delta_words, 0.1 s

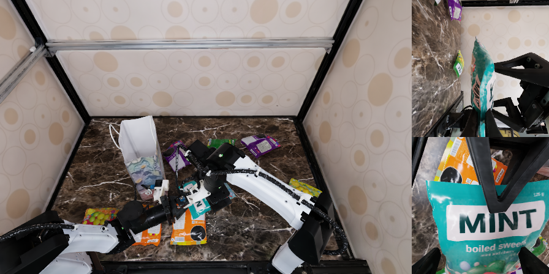R 10 694 332, -14 99 9, -50 -15 85, 93. L -52 713 320, 90 3 43, 3 -100 0, 6. Camera 884, 0 77 64, 100 0 0

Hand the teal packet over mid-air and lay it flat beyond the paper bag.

R left 2 up 6 away 4 tipaway 0 open 1 L up 8 near 1 tipaway 1 tipright 1 close 6
